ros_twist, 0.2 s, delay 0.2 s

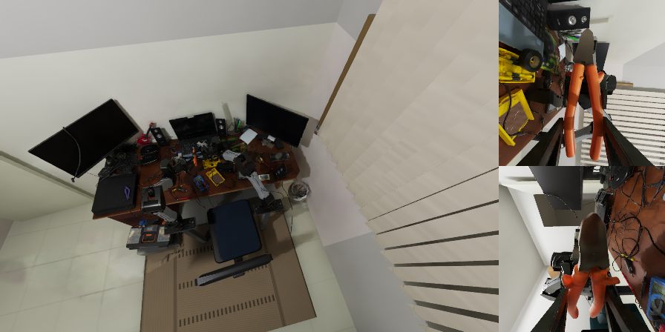R 405 132 206, -19 98 -2, -1 -2 -100, 47. L 372 145 208, 45 -89 -9, 9 -5 99, 52. Camera -348 -103 1239, 50 -10 -86, -21 -98 -1

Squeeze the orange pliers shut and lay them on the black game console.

right_twist: {linear: {x: 0.000, y: 0.000, z: 0.000}, angular: {x: 0.00, y: 0.00, z: 0.00}}
right_gripper: {position: 0.062}
left_twist: {linear: {x: -0.005, y: 0.001, z: 0.004}, angular: {x: 0.00, y: 0.00, z: 0.00}}
left_gripper: {position: 0.012}
